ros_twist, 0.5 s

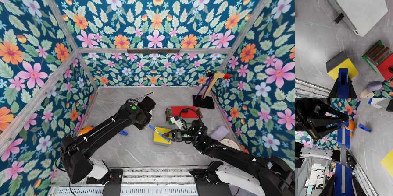R 180 -36 186, 7 98 -17, 29 -18 -94, 26. L 262 75 191, 28 -18 -94, 72 -62 33, 13. Camera -44 63 804, 63 0 -77, 0 -100 0

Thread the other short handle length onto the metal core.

right_twist: {linear: {x: 0.000, y: 0.000, z: 0.000}, angular: {x: 0.00, y: 0.00, z: 0.00}}
right_gripper: {position: 0.000}
left_twist: {linear: {x: -0.036, y: -0.043, z: -0.002}, angular: {x: -0.03, y: 0.02, z: 0.00}}
left_gripper: {position: 0.009}
